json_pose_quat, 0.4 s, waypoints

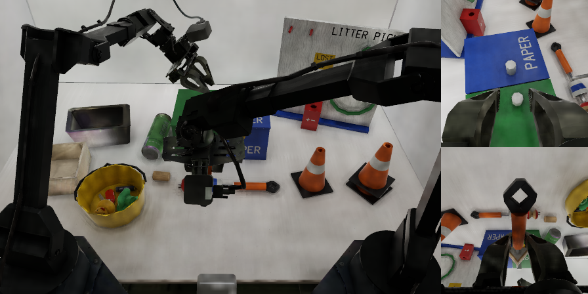R 222 28 166, 34 -2 -94, 4 100 -1, 20. L 484 34 195, -15 -65 -74, -97 23 -1, 35. Camera -257 -6 697, 72 1 -70, 1 -100 0
{"right": {"position": [0.222, 0.028, 0.166], "rotation": [0.175, 0.018, 0.984, -0.009], "gripper": 0.020}, "left": {"position": [0.484, 0.034, 0.195], "rotation": [0.279, 0.580, -0.732, 0.225], "gripper": 0.035}}

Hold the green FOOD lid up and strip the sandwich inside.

{"right": {"position": [0.226, 0.036, 0.166], "rotation": [0.173, 0.016, 0.985, -0.005], "gripper": 0.000}, "left": {"position": [0.488, 0.043, 0.178], "rotation": [0.284, 0.546, -0.762, 0.204], "gripper": 0.040}}
